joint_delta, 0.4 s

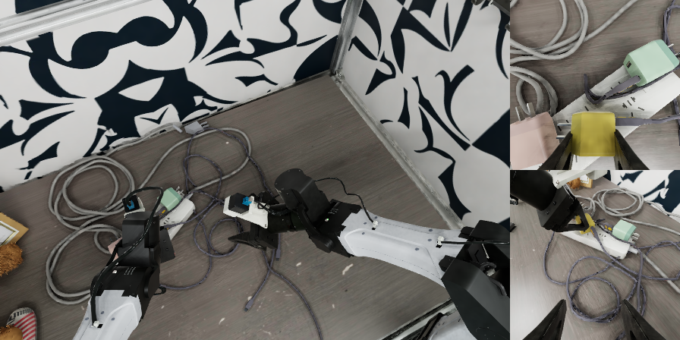R joints 20 100 53 9 -33 -22, 392 -68 100, 43 73 -52, 86 -52 -2, 60. L joints -28 115 79 -20 -15 -16, 464 118 59, 60 -1 -80, -10 -99 -7, 42. Camera 164 -9 776, 43 -20 -88, -45 -89 -1

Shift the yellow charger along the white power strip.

R500500500500500500501 L483508536466458439458
